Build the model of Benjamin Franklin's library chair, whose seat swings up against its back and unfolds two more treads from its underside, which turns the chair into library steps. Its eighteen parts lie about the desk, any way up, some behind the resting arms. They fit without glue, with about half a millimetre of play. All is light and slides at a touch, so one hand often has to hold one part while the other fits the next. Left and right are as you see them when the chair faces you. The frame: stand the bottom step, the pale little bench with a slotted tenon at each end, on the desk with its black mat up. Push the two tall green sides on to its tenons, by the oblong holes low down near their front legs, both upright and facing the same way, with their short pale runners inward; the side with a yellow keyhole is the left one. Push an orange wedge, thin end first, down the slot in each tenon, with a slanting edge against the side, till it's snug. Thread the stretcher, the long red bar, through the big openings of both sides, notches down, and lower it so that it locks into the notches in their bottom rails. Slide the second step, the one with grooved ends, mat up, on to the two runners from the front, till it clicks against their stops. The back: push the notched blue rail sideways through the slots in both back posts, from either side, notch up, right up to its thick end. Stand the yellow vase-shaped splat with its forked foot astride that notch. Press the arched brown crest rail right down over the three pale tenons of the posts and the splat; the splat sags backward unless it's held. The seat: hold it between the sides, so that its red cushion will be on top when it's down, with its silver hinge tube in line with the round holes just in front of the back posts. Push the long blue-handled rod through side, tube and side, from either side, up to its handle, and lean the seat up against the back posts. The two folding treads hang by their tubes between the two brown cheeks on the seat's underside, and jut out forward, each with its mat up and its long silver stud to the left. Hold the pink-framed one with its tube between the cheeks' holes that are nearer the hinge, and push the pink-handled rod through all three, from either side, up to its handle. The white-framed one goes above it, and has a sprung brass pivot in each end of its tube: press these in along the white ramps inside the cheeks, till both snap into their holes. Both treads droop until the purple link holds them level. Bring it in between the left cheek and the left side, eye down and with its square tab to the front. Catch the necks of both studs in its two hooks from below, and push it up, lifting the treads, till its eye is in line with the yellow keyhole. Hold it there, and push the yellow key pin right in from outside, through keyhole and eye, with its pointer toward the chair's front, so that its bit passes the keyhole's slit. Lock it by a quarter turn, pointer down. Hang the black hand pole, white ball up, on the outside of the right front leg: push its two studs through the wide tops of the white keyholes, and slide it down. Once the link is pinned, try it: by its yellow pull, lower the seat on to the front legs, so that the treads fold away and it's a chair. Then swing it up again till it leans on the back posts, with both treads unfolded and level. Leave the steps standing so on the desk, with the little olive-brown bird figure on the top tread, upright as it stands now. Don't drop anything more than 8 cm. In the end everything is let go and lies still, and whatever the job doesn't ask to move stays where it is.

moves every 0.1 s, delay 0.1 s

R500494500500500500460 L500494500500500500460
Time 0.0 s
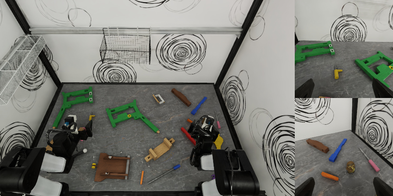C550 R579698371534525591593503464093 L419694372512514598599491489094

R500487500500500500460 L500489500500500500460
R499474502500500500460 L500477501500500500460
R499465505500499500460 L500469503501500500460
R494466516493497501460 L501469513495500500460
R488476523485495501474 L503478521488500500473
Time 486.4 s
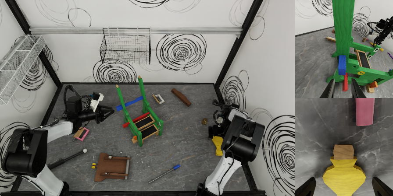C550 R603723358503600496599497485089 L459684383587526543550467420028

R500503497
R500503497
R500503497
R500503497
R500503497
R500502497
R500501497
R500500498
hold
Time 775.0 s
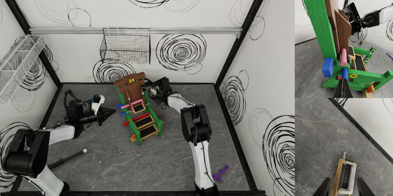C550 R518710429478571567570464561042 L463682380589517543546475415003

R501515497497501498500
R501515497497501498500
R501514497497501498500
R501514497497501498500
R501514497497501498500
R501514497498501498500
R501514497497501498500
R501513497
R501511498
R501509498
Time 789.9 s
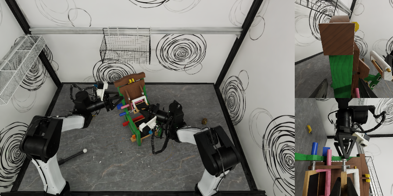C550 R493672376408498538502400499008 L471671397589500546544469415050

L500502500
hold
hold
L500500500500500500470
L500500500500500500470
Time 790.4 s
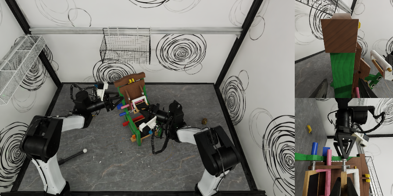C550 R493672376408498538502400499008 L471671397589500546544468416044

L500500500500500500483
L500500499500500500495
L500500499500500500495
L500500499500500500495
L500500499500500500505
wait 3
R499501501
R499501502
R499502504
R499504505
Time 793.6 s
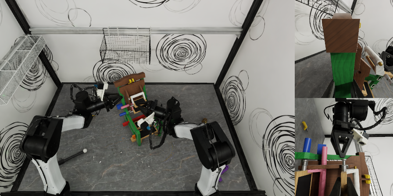C550 R491671381408496538503400497008 L470671397589500546544468416026

R499516502
R499516502
R499516503
R499516503
R499516502
R499516502
R499516502
R499516502
R499516502
R499514502
R500509501
R500504500
hold
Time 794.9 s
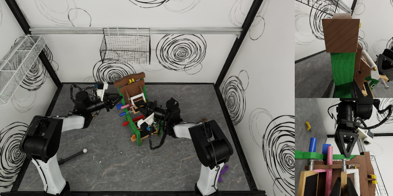C550 R491674382408498538502400499008 L470671397589500546544468416026

hold
hold
hold
hold
hold
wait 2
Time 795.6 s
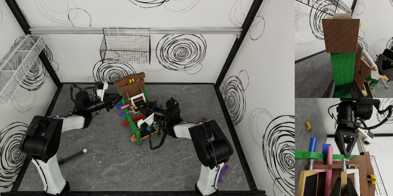C550 R491674382408498538502400498008 L470671397589500546544468416026

hold
R500502500
R500503501
R500503501
R500504502
R499502502
R499501502
R499499502
R499498503
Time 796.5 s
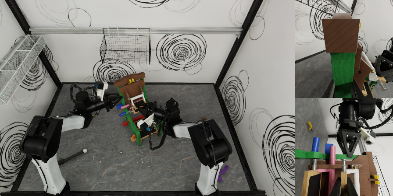C550 R491676382408499538501400500008 L470671397589500546544468416026

R498498503
R498498503
R498497504
R498496504
R498495504
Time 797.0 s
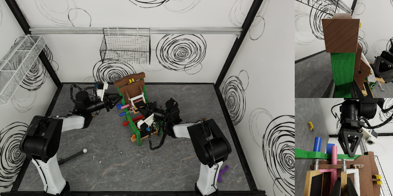C550 R490677382408499538501400500008 L470671397589500546544468416026

R498495504
R498496505
R498496505
R500500500500500500493
hold
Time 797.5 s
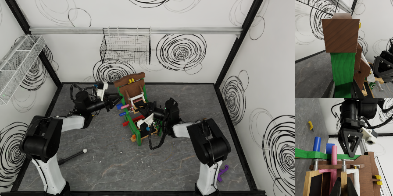C550 R490677383407499538501400500008 L470671397589500546544468416026

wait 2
R500499500
R500498499501500501493
R501498499
R501498499
R501498499
hold
R500498499
R500497499
R500497500
R500496500
R500495500
R499495500
R500495500
R500495500
R500495501
R500495500
R499495500
R499495500
R500495500
R500495501
R500495501
R500495500
R500495500
R500495500
R499495500
R500495500
R500495500
R500495501
R500495500
R500495500
R499495500
R499495500
R500495500
R500495501
R500495501
R500495500
R500495500
R499494501
R499494501
R499494502
R499493502
R499493502
R499493503
R499493502
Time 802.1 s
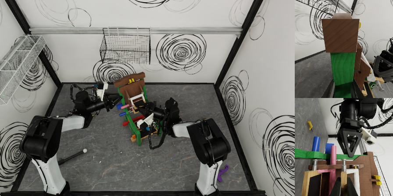C550 R490676383407499538501400499008 L470671397589500546544468416026

R499494502
R499494502
R500494502
R500494502
R499495501
R499494501
R499494501
R500495502
R500494501
R499494501
R499494501
R499494501
R500494501
R500494501
R500495501
R499494501
R499495501
R499494501
R500495501
R500495501
R500495501
R499495501
R499495501
R500495501
R500496500
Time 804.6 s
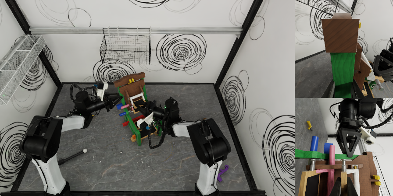C550 R490676383407498538501400499008 L470671397589500546544468416026

R500497500
R499497501
R499497501
R499497502
R499498502
R499499503
R498500503
R498501503
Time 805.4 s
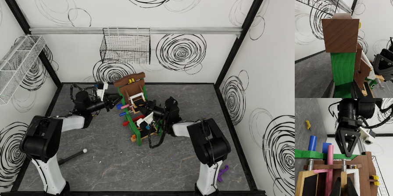C550 R490675384407498538502400498008 L470671397589500546544468416026

R498502503
R498502504
R498503504
R498502505
R498502505
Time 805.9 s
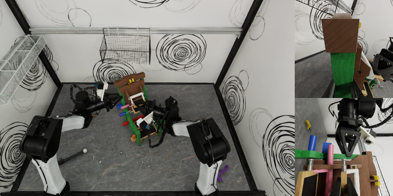C550 R490675384407498538502400499008 L470671397589500546544468416026

R499501504
R499500503
R499500503
R499500503
R499500503
R499500503
R499500503
R500500503
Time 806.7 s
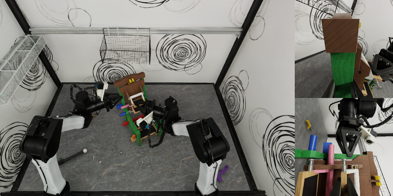C550 R489675385407498538501400499008 L470671397589500546544468416026

R500500503
R500500502
R500500502
R500500503 L501500499
R499500504 L502500499
R499501504 L502500498500501500500
R499501504 L503500497
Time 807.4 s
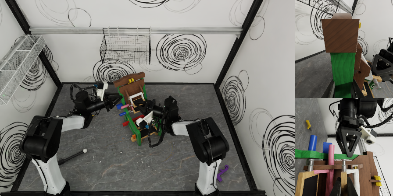C550 R489676385407498537501400499008 L470671397588500547544467417026

R499502505 L503500496500503501500
R499501504 L504500496
R499501504 L504500496
R500501504 L503500497
R500501504 L503500497
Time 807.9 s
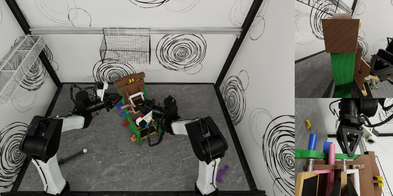C550 R488676386407498537501400499008 L470671397588500547544468416026

R500501504 L504500497
R499501503 L504500497
R499502504500502501493 L503500497
R500501503 L503500497
R500501503 L503500497
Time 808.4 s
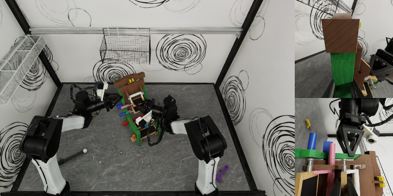C550 R488676387407498537502400499008 L470671397588500547544468416026

R500501502 L504500497
R500501502 L504500497
R500501502 L503500497
R500501502 L503500497
R500501502 L503500497
R501501502 L503500497
R501501502 L503500497
R501501502 L503500497
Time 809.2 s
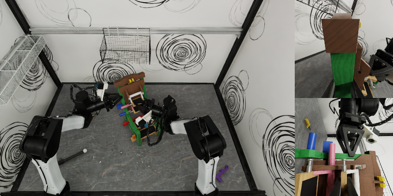C550 R488677387407498538502400499008 L470671397589500547544468416026

L503500497
L503500496
L503500496
L502500496
L502500496
L503500496
L503500496
L502500496
L502500497
L503500496
L503500496
L502500496
L502500496
L502500496
L502500496
L502500496
R500501500 L502500497
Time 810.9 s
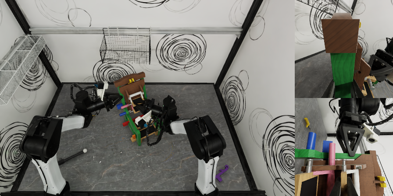C550 R488677388408497538502400499008 L471671397589501546544468416026

R499501501 L502500497
R499501501 L502500497
R499501502 L502500497
R499501502 L502500497
R498502503 L502500497
R498502503500499499493 L502500497
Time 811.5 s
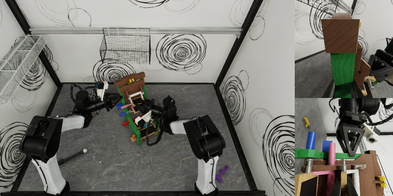C550 R488677388408497539503400498008 L471671397589501546544468416026

R498501503 L502500497
R498501502 L502500497
R498501501 L502500497
R498501501 L502500497
R498501501 L502500497
R498501501 L502500497
R498501501 L502500497
R498501501 L502500497
L502500498
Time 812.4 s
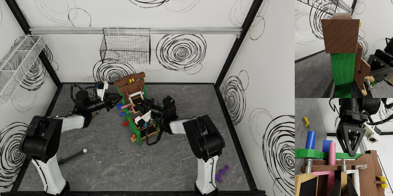C550 R487677388408497539503400498008 L471671397589501546544468416026

R500500500500500500493 L500500500500500500500
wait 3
R500500499 L499500501
L498499502500499500500
R500500498500499500493 L498499503
R500500497 L497498504501498500500
R500500497 L496498505
R500500496500498500493 L495497505501497500500
R500500496 L495497505501497500500
R500500496 L495497505501497500500
R500500496 L495497505
R500500496 L495497505501497500500
R499500496 L495497505501497500500
R499500496 L495497505501497500500
R499500496 L495497505501497500500
R500500496 L495497506501497500500
R500500496 L495497506501497500500
R500500496 L496497505501497499500
R499500496 L495497506501497499500
R499500496 L495497506501497500500
R499500496 L496497505501497500500
R500500496 L496497505501497500500
R500500496 L495497506501497499500
R500500496 L495497506501497499500
R500500497 L495497506501497499500
R500500497 L496497506501497500500
R500500497 L495497506501497500500
R500500497 L495497505501497500500
R500500497 L496497506501497499500
R500500497 L496497505
R500500497 L496497505501497500500
R500500497 L495497505501497500500
R500500497 L496497505501497500500
R500500497500499500527 L495497506
R500500497500499500527 L494497507501497499500
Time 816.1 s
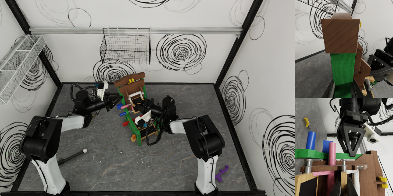C550 R487677388408497538502400498010 L470671397589501546544468416026

R504500496500499500521 L493496508501497499500
R509499496 L493496509501497500500
R515499495 L493496509501497500532
R520495495 L493496509501497500532
R522489494503502501500 L486494510502495499520
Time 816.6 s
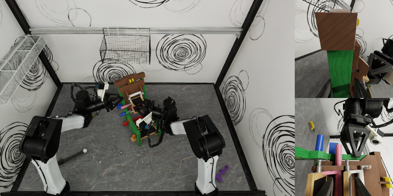C550 R489681386407500536501400502034 L472672395590503543541466415047

R521485493504501502500 L478491513505491499500
R518484493505501502500 L473490510505491499500
R516487495504501502500 L469490508505490499500
R513489496503501501500 L471487507506490499500
R510489497503501501500 L475484507507491499500
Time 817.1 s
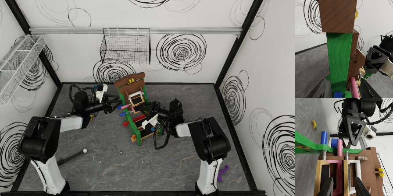C550 R496680383407499537501400501034 L469674393591504540539463416057

R508489498503501501500 L477484508508491499500
R507490499503501501500 L477486509507491500500
R507490499503501501500 L477487510507490500500
R507490500503502501500 L478487510507490500500
R506490501502502501500 L478488509507490500500
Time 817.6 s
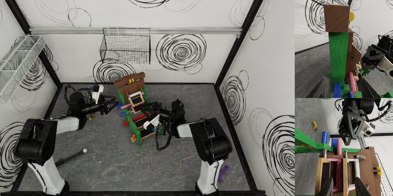C550 R497680382407499536502400501034 L465673391592504540538463415057

R506491501502502501500 L480489510506491500500
R506492501 L482488512507491500500
R506492501 L484488513507490500500
R506492501 L485489514507490500500
R506492502 L485489514507490500500
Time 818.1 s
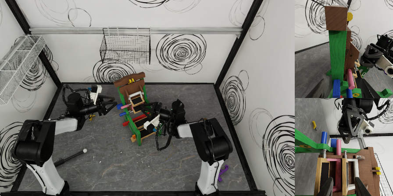C550 R497679382407498536502400500034 L463673389592504539538463415057

R506492502 L485488515507490500500
R505493502 L485488515507490500500
R504495501 L485488515507490500500
R504495501 L485488515507490500500
R504496502 L485488515507490500500
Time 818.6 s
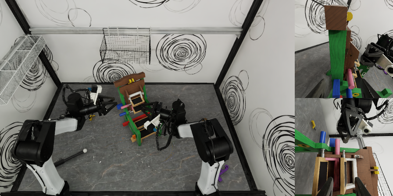C550 R498678382407498536502400499034 L463673389592503539538463415057

R503497502 L486489514507490500500
R503497502 L490490511506492500500
R503497502 L495494508504494500500
R503498502 L497497506502496500500
R503497502 L497498505501496500500
